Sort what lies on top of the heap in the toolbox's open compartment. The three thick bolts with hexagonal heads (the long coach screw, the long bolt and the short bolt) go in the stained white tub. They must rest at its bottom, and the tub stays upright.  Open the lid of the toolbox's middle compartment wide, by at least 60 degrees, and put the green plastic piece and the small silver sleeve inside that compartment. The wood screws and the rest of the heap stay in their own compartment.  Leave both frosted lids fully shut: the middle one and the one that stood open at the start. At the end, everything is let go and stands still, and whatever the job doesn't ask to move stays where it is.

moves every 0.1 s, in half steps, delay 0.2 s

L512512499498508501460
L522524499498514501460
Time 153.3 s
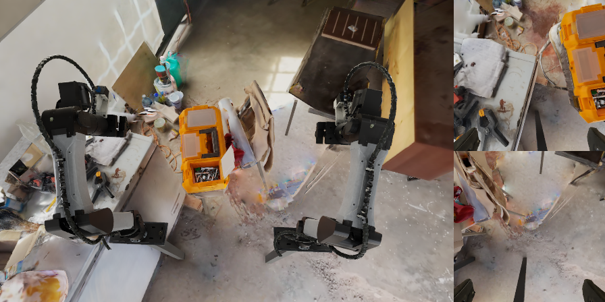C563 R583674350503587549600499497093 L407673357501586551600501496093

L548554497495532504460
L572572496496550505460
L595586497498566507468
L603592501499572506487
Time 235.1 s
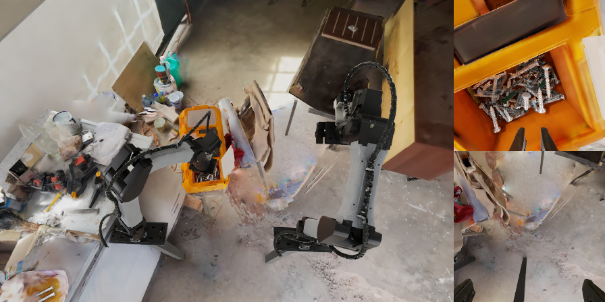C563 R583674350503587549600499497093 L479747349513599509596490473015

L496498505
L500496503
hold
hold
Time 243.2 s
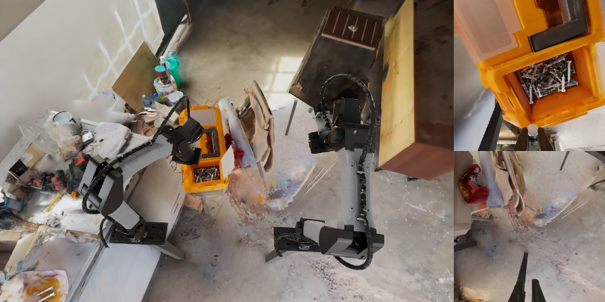C563 R567688349486589543596502527000 L459725353512598516598491485010

R367570522517418510500 L330458497496454505500
R366568520517418510500 L330460489498452504500
R364572522517418510500 L332464475501452504500
R364578522514416509500 L333468467502450503500
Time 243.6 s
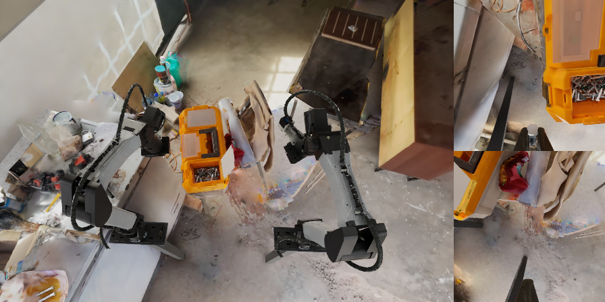C563 R548702349467588535577503563000 L430717356505598519599492515010

R367578519513418510500 L339478451502450503500
R372574518511422512500 L342486438501448504500
R387562512511430512500 L350494419500448503500
R402552508511440512500 L357498412500446503500
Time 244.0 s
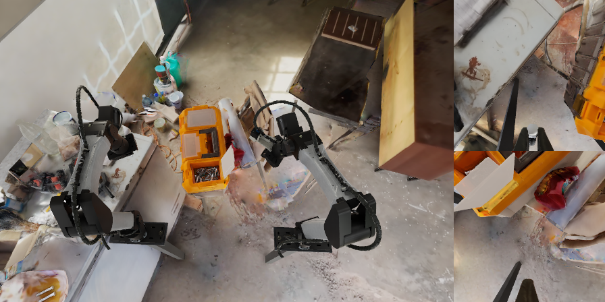C563 R528716351454586520546504589000 L401712350496597523588493546010

R428532504508454511500 L365500399501446504500
R447518502508466511500 L373502393501446504500
R464506502504476509500 L383504383502446506500
R471498502504482509500 L391506377502446506500
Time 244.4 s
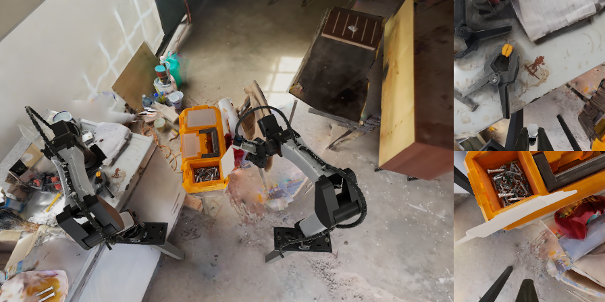C563 R517724352448585510523502597000 L377710334486597520566494574010

R477496500502488506500 L401506367502446506500
R482494499502492506500 L407504365503446508500
R484494499499494506500 L418504357502446509500
R486494498499494506500 L430504353500448510500
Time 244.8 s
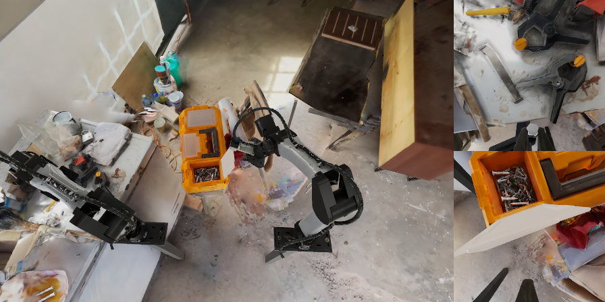C563 R515725352447584510519501598000 L359711311477596513535495593010

R486496498499494506500 L443504346499450508500
R489496498499494506500 L452506341499450508500
R492498499 L467500338497452510500
R494498499 L477492335497452512500
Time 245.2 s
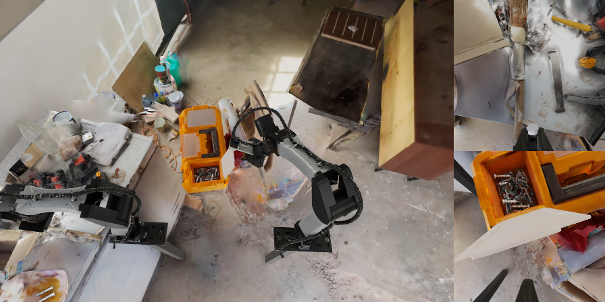C563 R514724352445583509517501599000 L351712284472596504501497600010

L488482337495454514500
L494480338494456512500
L489494358494462512500
L484510378494468509500
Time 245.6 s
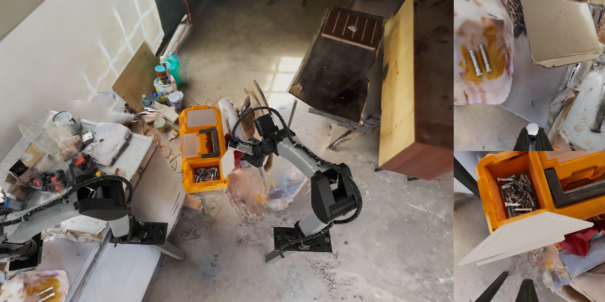C563 R513724352444582508515501599000 L352711257470595493470498596010

L468536409496482508500
L455552426496494508500
L446580441494500509500
L444606452494502509500
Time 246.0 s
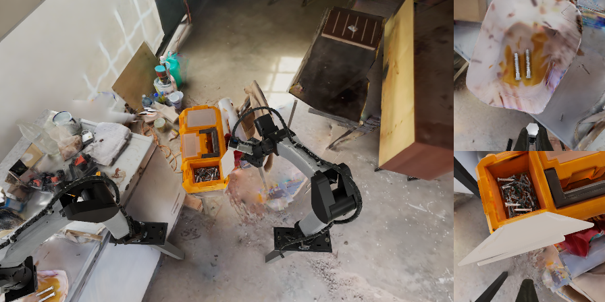C563 R513724352444582508515501599000 L351716241472595488457499590010

L456622468496502508500
L462618473497500510500
L468592477494500512500
L469572478492500513500
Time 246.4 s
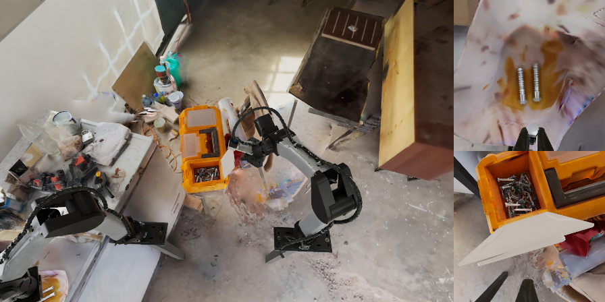C563 R513724352444582508515501599000 L348735238473596489458498591010

L473552480492500513500
L478544484494500512500
L482528486496500508500
L486518491498500507500
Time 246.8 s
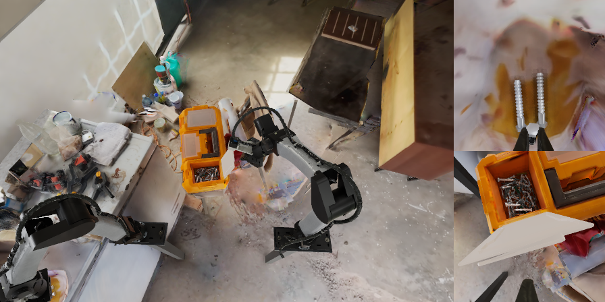C563 R513724352444582508515501599000 L346745236471595487458499591010

L487510492
L491510494
L495510496
L496512498
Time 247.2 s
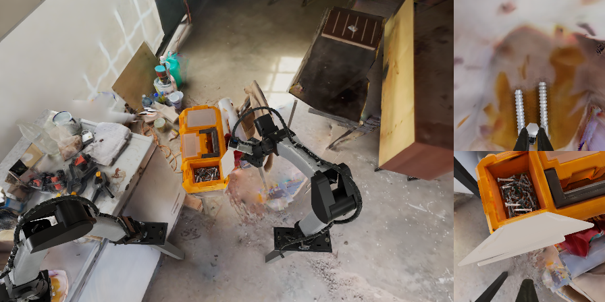C563 R513724352444582508515501599000 L345746235469594486458500591010

L497510500
L500508500
hold
hold
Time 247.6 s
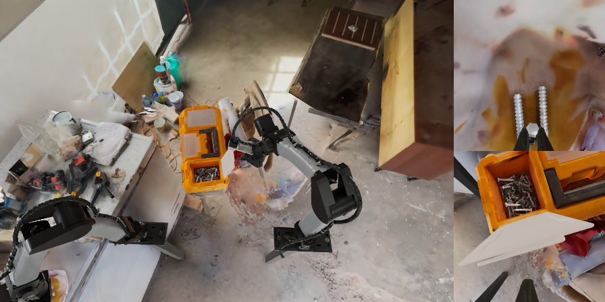C563 R513724352444582508515501599000 L344747235468594486458499591010

hold
hold
hold
R483492498 L501500502500500500514
R464482495 L501500502500500500511
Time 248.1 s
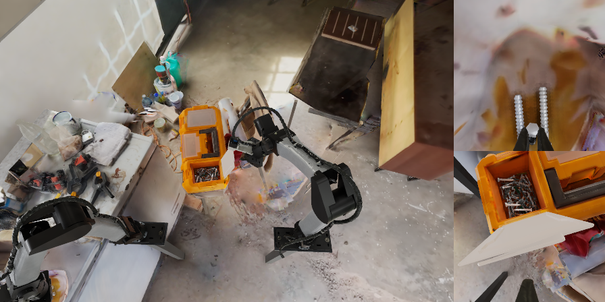C563 R513724352444582508515501599000 L344747235468594486458499591010

R444474492 L501476502500500500506
R438474491 L500452500
R432482493496506495500 L502400503
R427490492496508495500 L498348501
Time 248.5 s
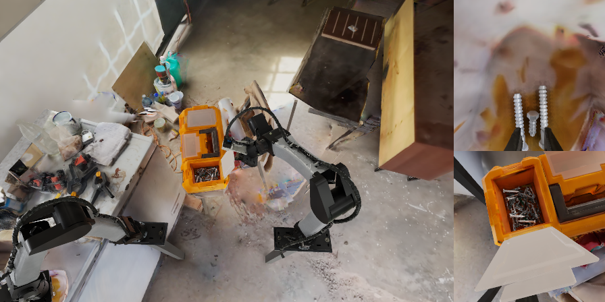C563 R505720351442581507512500599000 L345747236469594488458498591020

R420504493496510495500 L510322510496500505540
R415514493496510495500 L533330528498500501540
R414526499498512497500 L554372542505500494540
R414534505500512497500 L562404546507500490534
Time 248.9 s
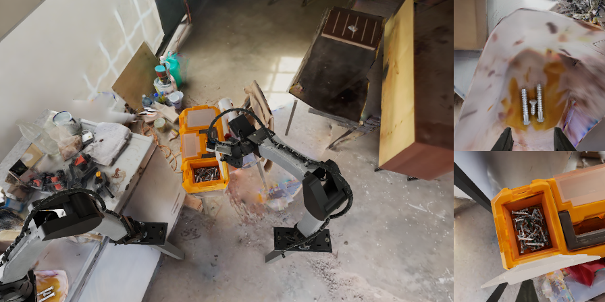C563 R490719347443582505510501599000 L344723234464592483458500591059

R420548507502512499500 L550434537508500491526
R424556509503512500500 L539452529505500494509
R434564512504510502500 L524466519
R441566514506510501500 L514472512
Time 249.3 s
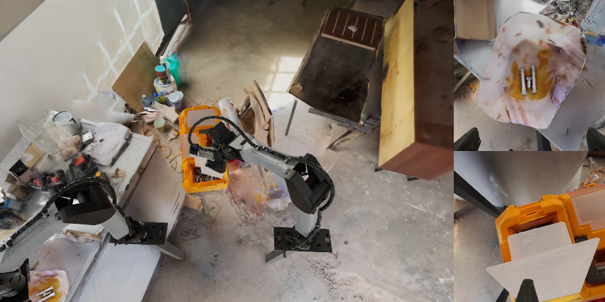C563 R477727345445583503511503599000 L350713239468594487458498591092

R453560517507510502500 L506472505
R462556519507508502500 L502470503
R473550518506508505500 L500470500495500506500
R482550516505508504500 L500470500495500506500
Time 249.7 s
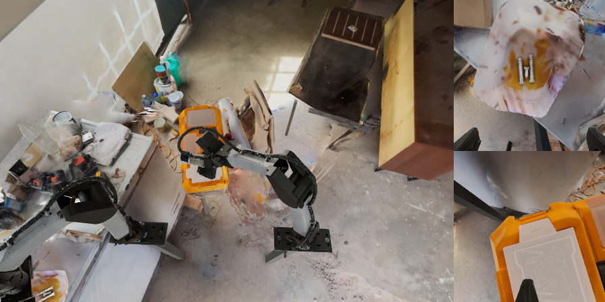C563 R469738345446584504512503599000 L352713241470595489458498591092

R491548512504506502500 L497474500496500505500
R498546507503506500500 L497484500
R502544503
R504542502 L501504502
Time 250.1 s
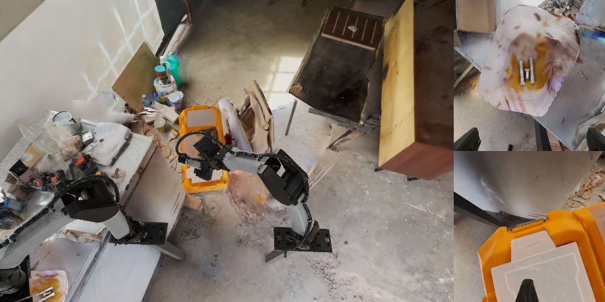C563 R466744346444582506513502599000 L352708241467593486458498591092

R507534502 L501504502
R507526502 L501504502
R510518503
R510516503
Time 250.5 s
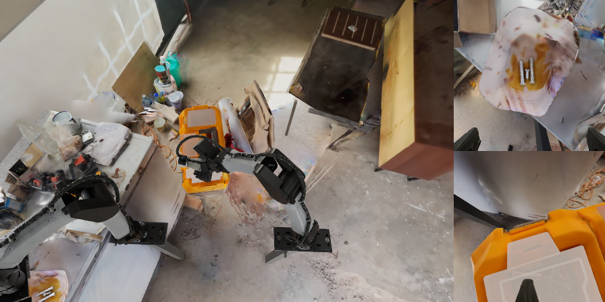C563 R465747346443582507513501599000 L352709241468594487458498591092

R510518500
R510518500499504496500
R510516500
R512516499
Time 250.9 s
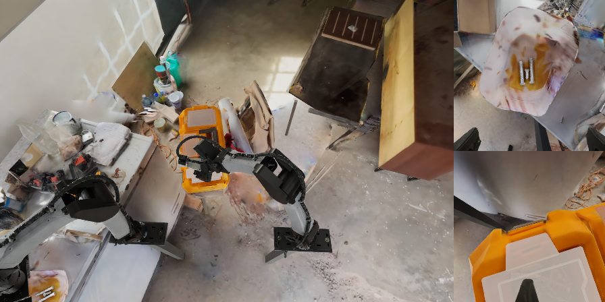C563 R465747347443582508514501599000 L352709241467594487458498591092

R510516497
R512516496498502494500
R512516496498500494500
R511514494498500494500
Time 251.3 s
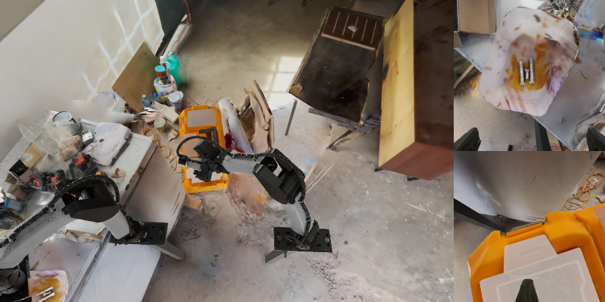C563 R464747347442581508515500599000 L352709241467594487458498591092

R511514494498500494500
R517492492497500492500
R521470492498500494500
R537442483498500494540
R552414473498500494540
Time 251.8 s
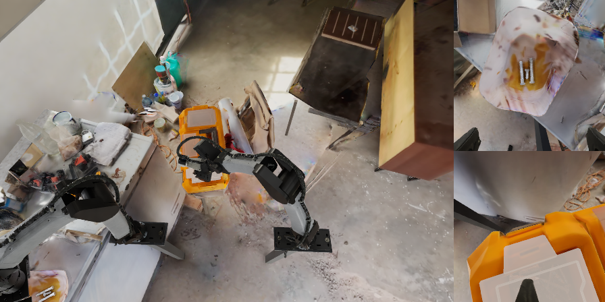C563 R465747347442581508515500599000 L352709241468594487458498591092

R567390460499500498540
R566364458503498508540
R558364467507498512540
R548376474508498514528
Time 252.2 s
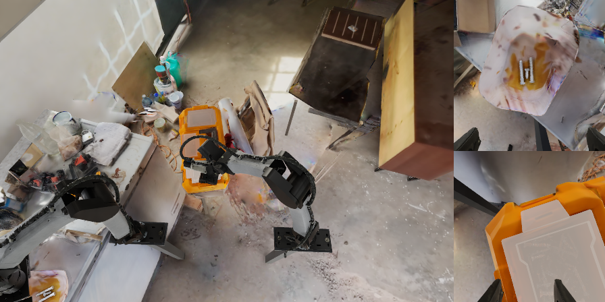C563 R476741340450586505516503599064 L352709241468594487458498591092

R530408483507496512512
R519432486504496509505
R505446494504496509500
R497450500506496511500
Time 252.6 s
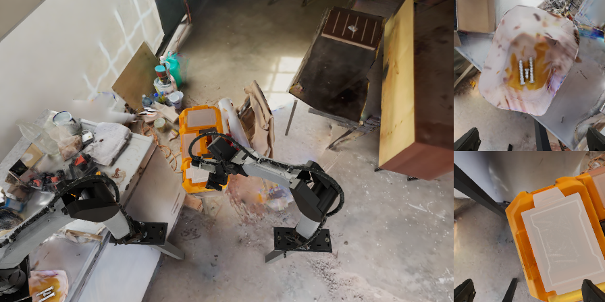C563 R483730336449586507517502599092 L352709241468594487458498591092

R492448503508496514500
R490446507509496516500
R488446507509496516500
R488450507508496514500
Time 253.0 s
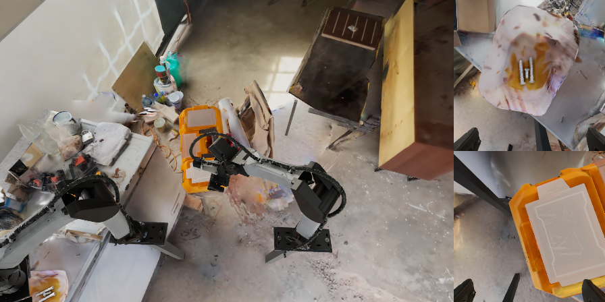C563 R484730335450587506517503599092 L352709241468594487458498591092

R488466504506496511500
R490480503502496509500
R491486504502498506500
R491488504
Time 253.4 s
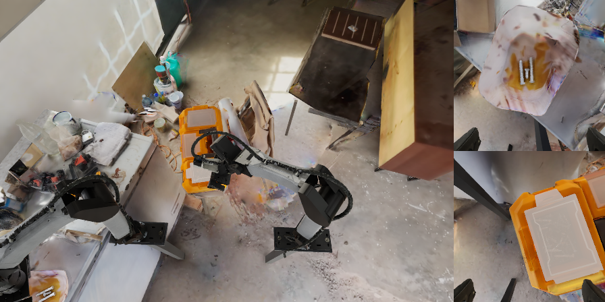C563 R484725335447584507515501599092 L352709241468594487458498591092

R491488504
R492492503
R494494502
R497498500
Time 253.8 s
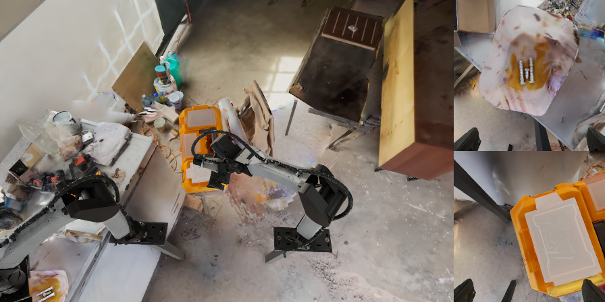C563 R483724336445583508515501599092 L352709241468594487458498591092

hold
hold
hold
hold
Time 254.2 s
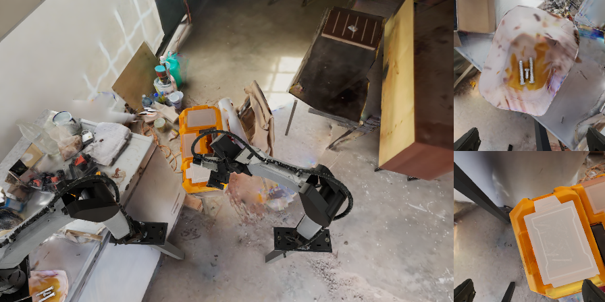C563 R483723336445583508515500599092 L352709241468594487458498591092

hold
hold
hold
hold
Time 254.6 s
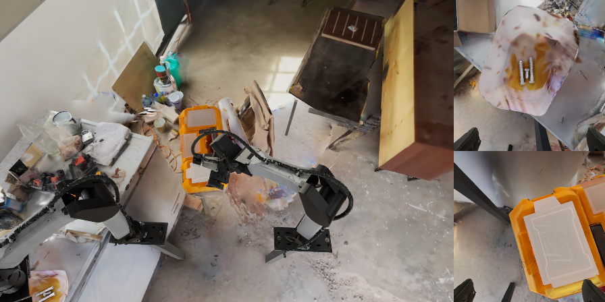C563 R483723336444583508515500599092 L352709241468594487458498591092

hold
hold
hold
hold
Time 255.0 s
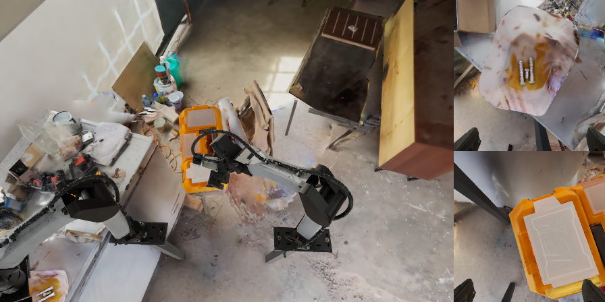C563 R483723336444583508515500599092 L352709241468594487458498591092

hold
hold
hold
hold
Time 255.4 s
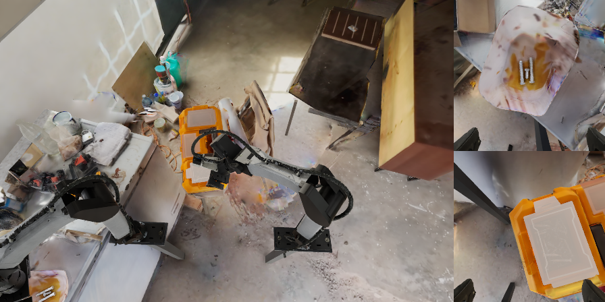C563 R483723336444583508515500599092 L352709241468594487458498591092

done
